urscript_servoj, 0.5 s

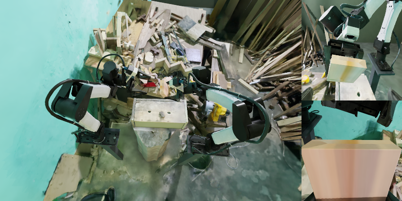R joints 22 83 41 -3 -59 -53, 244 -44 284, 1 93 -36, 97 7 21, 73. L joints -15 86 29 56 81 0, 233 62 343, -11 -99 0, -99 11 2, 92. Camera -199 13 1020, 45 3 -89, 9 -100 2
servoj([0.3878, 1.4549, 0.7097, -0.0449, -1.0273, -0.9322]) # right
rq_move(52) # right
servoj([-0.2691, 1.5027, 0.5073, 0.9737, 1.4175, 0.0027]) # left
rq_move(0) # left

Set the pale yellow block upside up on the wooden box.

servoj([0.4917, 1.6826, 0.4604, 1.1773, -1.0826, -0.0116]) # right
rq_move(90) # right
